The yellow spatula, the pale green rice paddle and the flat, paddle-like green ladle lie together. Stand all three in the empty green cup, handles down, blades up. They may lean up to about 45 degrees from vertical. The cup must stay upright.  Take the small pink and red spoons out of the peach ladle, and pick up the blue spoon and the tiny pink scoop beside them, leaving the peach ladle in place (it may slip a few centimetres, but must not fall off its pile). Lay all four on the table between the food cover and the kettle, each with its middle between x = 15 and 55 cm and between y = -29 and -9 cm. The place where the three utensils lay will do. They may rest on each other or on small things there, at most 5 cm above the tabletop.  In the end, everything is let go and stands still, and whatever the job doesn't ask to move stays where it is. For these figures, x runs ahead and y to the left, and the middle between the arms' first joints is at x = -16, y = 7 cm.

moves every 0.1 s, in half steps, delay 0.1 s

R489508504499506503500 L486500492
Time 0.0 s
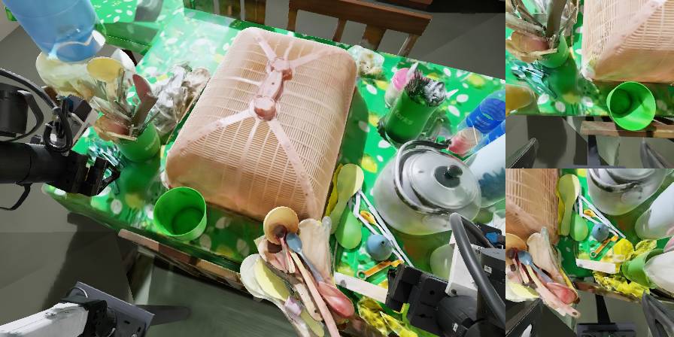C563 R568616256517588545594499465092 L427617309518588543593499464092

R477516507498514505500 L474500484502500499500
R456530515495528510494 L452500470506500500500
R445538519494542513494 L439494455510502498500
R465528514497538508500 L459486462512506497500
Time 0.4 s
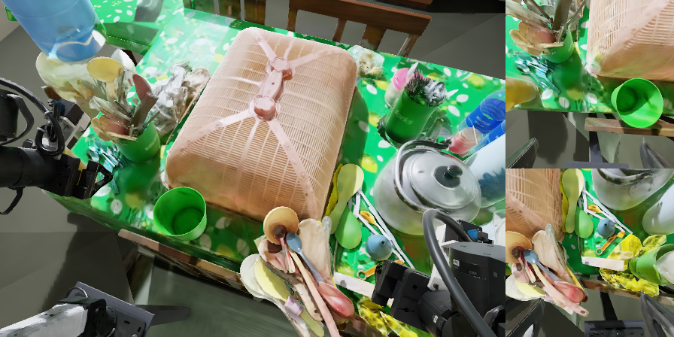C563 R563618257515589543593501464089 L423619308516589543594499466092

R466528513497546508500 L462486463511510496500
R461530515497550510500 L454494460511510496500
R467522515498542507500 L466496468509508496500
R464524518501546508493 L470490467514512497500
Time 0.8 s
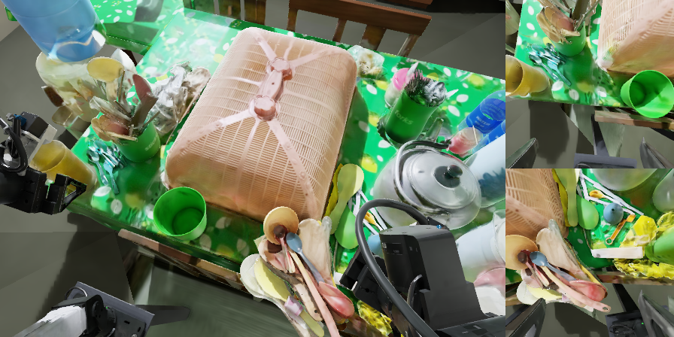C563 R554624260517592535586504449086 L412618302515587546595499470092

R456524519502550510493 L459490462513512495500
R466514518503540507500 L469492471511512496500
R461518522502544510495 L484490481514516499500
R452516525504548511495 L489490483514516497500
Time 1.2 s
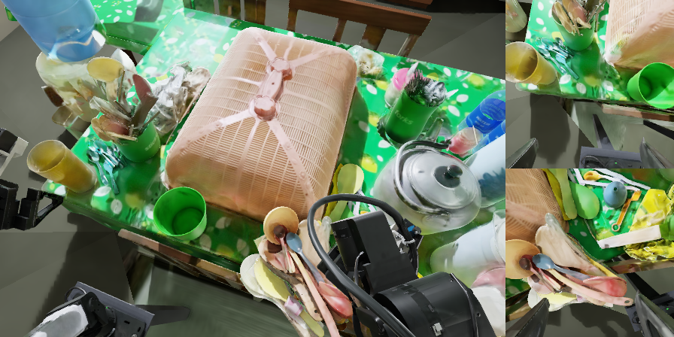C563 R546632262518595525573504432079 L402618295516586549596499471092

R436522529503552514494 L492490486510512498500
R431528531501556514500 L502490495511512500500
R429526532504558516495 L509490501510510498500
R426528531503558518500 L509490501507506497500
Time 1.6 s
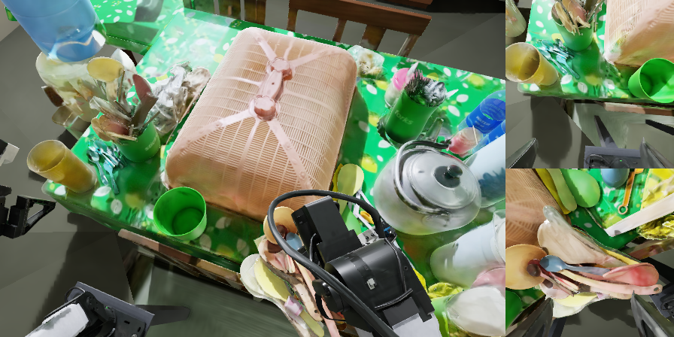C563 R537639266519597518556504417071 L400618293518585550595499468092

R430530525502554516495 L508492499507504497500
R434530524500548515500 L508492499506504498500
R455514516502534510500 L508492499506504498500
R460514513500526506500 L508492499506504498500
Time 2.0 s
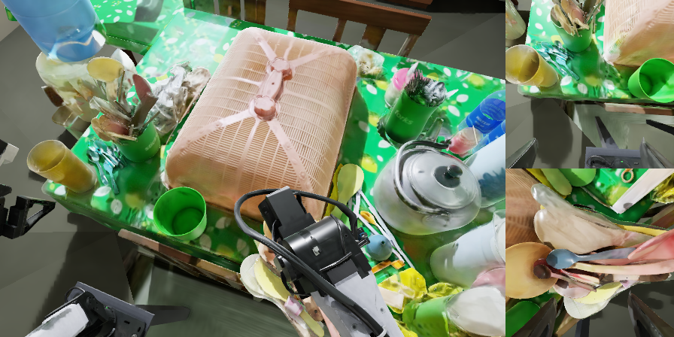C563 R527646269516598510535504406066 L400618294518584550594500466092

R465514514500520504500 L508492499506502498500
R466516513500514504500 L508492499506502498500
R471518509498510501500 L508492499506502498500
R476514509500506500500 L508492499506502498500
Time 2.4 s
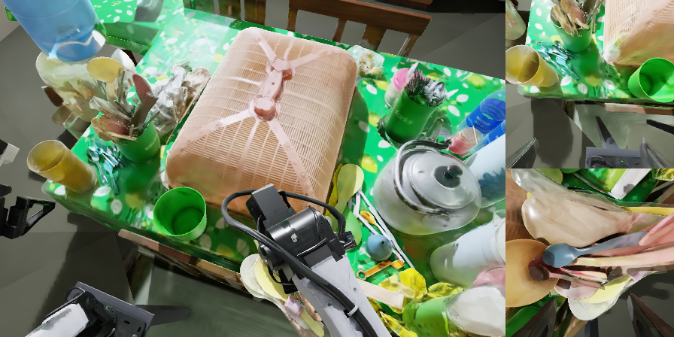C563 R523651270516599505526501403066 L400618294518584550594500466092

R478512511500504500500 L508492499506502498500
R480510510500502500500 L508492499506502498500
R481506512 L506494500506502498500
R480504510502500499500 L504496500
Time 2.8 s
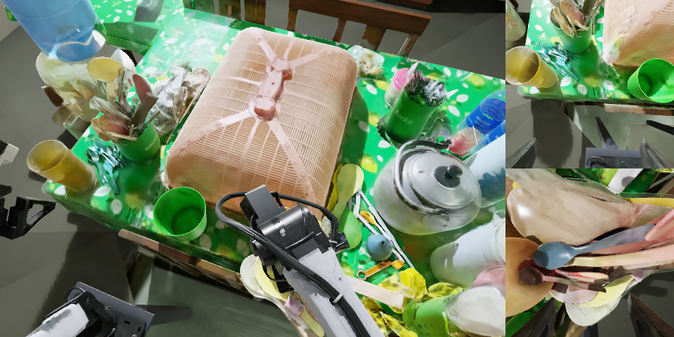C563 R521654269518598501525497403066 L401617293519584551594500466092

R481506512502500499500
R481506512502500499500
R485502510
R485494512
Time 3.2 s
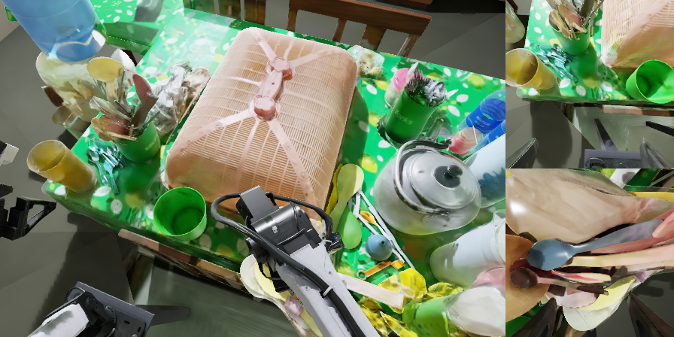C563 R520657269519598499525494403066 L401617293520583552594499465092

R487492511
R487490511
R487492511
R487492511
R487492511
R489492511
R487492511
R490494508
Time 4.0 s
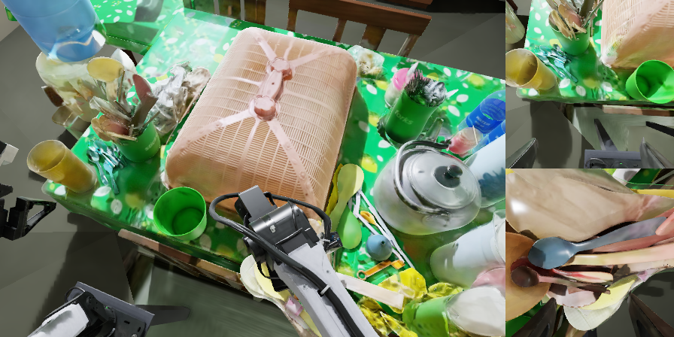C563 R519657270519598499525495403066 L401617293520583552594499465092

R492494507
R494494507
R492494507
R492494507
R492494507
R494494507
R494494507
R496496506
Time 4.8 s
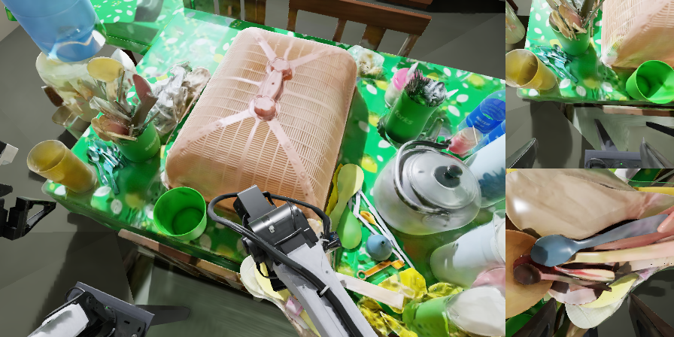C563 R519657270518598500525495403066 L401617293520583552594500465092

R496496506
R496496506
R496496506
R498496505
R498496505
R497496503
R498498505
R498496505
R497496503
R497496503
R497498503
R497504503499500498500
R497510503
R497522503494498496500
R498526501493498494500
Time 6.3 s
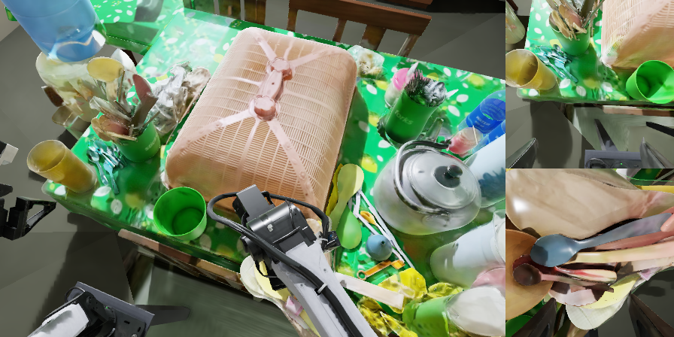C563 R518658270519598499525495403066 L401617293520583552594500465092

R496524501494498496500
R497520499496498495500
R497516499497498497500
R499520498494498496500
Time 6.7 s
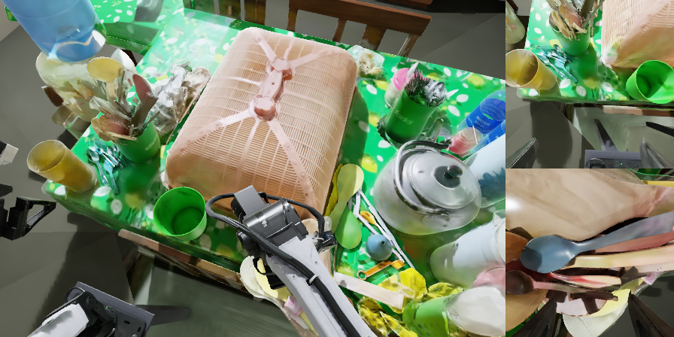C563 R518661270521598496525491404066 L401617293520583552594500465092

R499522498494498496500
R500524500494498496500
R499522498494498496500
R499516498
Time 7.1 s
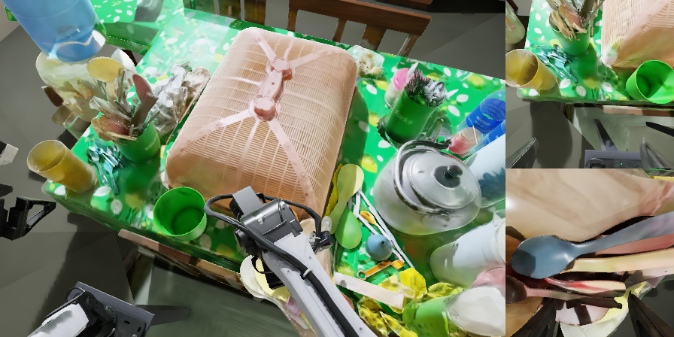C563 R518663270522597494525488404066 L401617293520583552594500465092

R499512498
R499506498
R499504498
R499504498
R499504498
R499506498
R499504498
R499504498
R502504499
R502504499
R502504499
R502504499
R500504500
R502504499499498498495
R500504500499498498495
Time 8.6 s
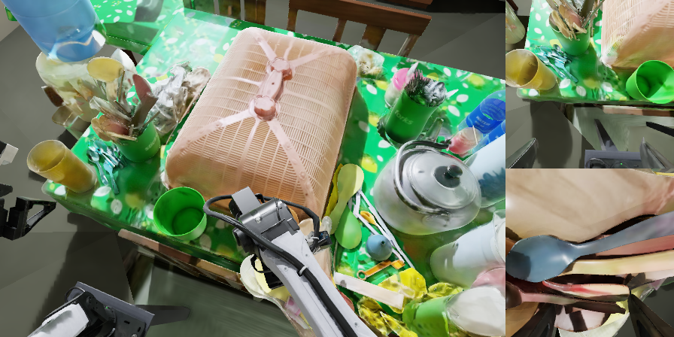C563 R518665270523597492525486404064 L401617293520583552594500465092

R502504499499498498494
R500504500500498500494
R502504499499498498494
R503504497499498498494
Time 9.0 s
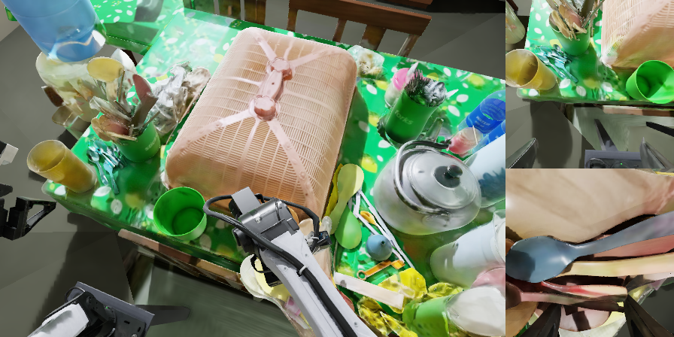C563 R518665270523597492525486404056 L401617293520583552594500465092

R501504497499498498494
R503504497499498498494
R503504497499498498494
R503504497499498498495
